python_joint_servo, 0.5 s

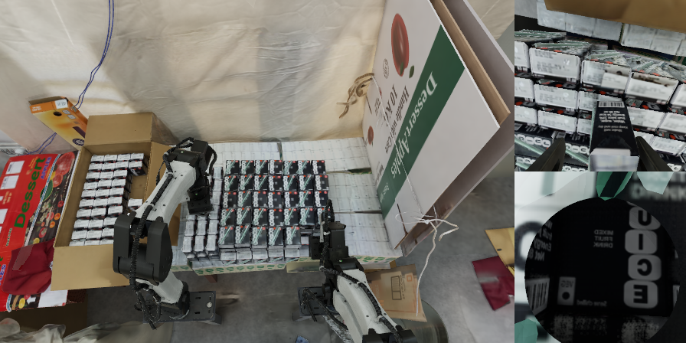R joints 4 44 3 -15 3 3, 189 -226 -5, 56 -1 -83, 0 -100 1, 61. L joints -14 97 76 -72 0 -113, 282 162 114, -5 1 -100, 99 16 -5, 60. Camera -81 3 967, 49 -2 -87, -4 -100 0
right.servo_j([0.065, 0.765, 0.049, -0.260, 0.046, 0.051])
right.gripper.move(0.061)
left.servo_j([-0.238, 1.694, 1.320, -1.249, 0.003, -1.967])
left.gripper.move(0.060)

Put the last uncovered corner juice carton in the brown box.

right.servo_j([0.078, 0.767, 0.049, -0.231, 0.058, 0.081])
right.gripper.move(0.060)
left.servo_j([-0.234, 1.697, 1.325, -1.218, 0.005, -1.963])
